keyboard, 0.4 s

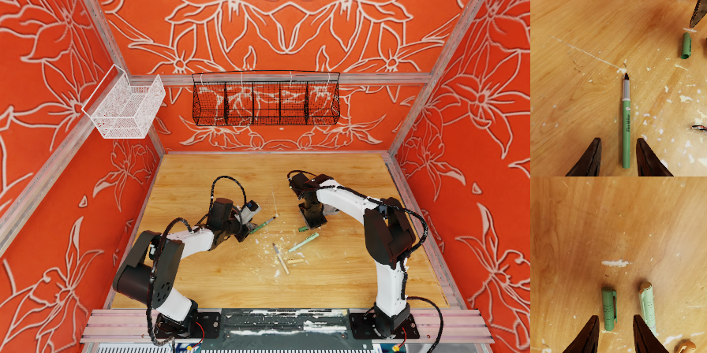R 168 830 458, 9 100 4, 34 1 -94, 32. L -56 822 459, 61 64 48, 60 2 -80, 33. Camera 877, -1 77 64, 100 1 0

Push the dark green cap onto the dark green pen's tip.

R> a2 f10 w3 L> d1 f12 s3
